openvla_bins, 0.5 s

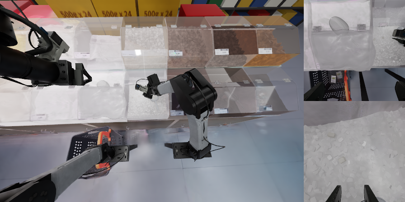R -64 -68 703, -56 4 83, 21 -96 20, 32. L -283 -83 320, -2 -5 100, 100 -3 2, 92. Camera 570, 1 -43 -90

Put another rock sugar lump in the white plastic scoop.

120 132 134 118 116 146 92 128 128 128 128 128 128 255
